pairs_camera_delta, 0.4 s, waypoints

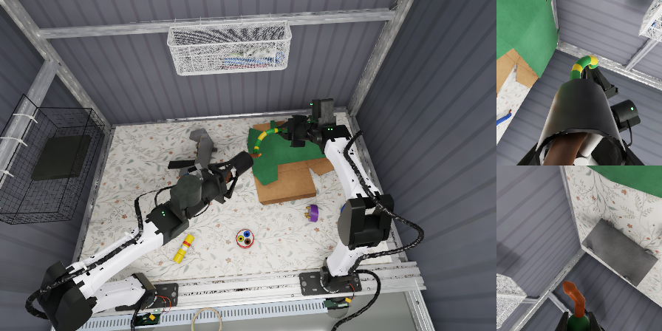R 107 -121 897, -68 -14 72, -3 99 15, 15. L -46 17 783, 64 -53 56, -11 -78 -61, 57. Camera 962, -1 -51 -86

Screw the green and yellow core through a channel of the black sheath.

R: position x=+2 y=+7 z=+3 rotation rx=-2.4 ry=+0.4 rz=+0.3 grip=-15 | L: position x=+1 y=+0 z=-1 rotation rx=+0.5 ry=+0.1 rz=+0.0 grip=-41
